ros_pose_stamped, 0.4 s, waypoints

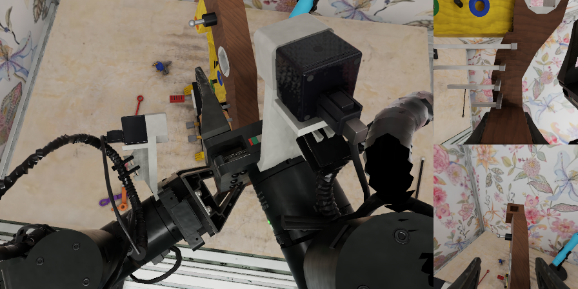R 286 1 534, 87 49 -8, 49 -87 -3, 60. L 219 -15 429, 65 -75 -5, -20 -23 95, 33. Camera 159 1 764, 25 4 -97, 13 -99 -1
right_pose: {position: {x: 0.2863, y: 0.0009, z: 0.5341}, orientation: {x: -0.714, y: -0.174, z: -0.653, w: 0.183}}
right_gripper: {position: 0.0596}
left_pose: {position: {x: 0.2191, y: -0.0149, z: 0.4288}, orientation: {x: 0.710, y: 0.146, z: 0.337, w: 0.601}}
left_gripper: {position: 0.0328}

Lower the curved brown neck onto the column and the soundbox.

right_pose: {position: {x: 0.2842, y: -0.0010, z: 0.5370}, orientation: {x: -0.713, y: -0.169, z: -0.656, w: 0.184}}
right_gripper: {position: 0.0601}
left_pose: {position: {x: 0.2183, y: -0.0079, z: 0.4580}, orientation: {x: 0.676, y: 0.151, z: 0.360, w: 0.625}}
left_gripper: {position: 0.0000}
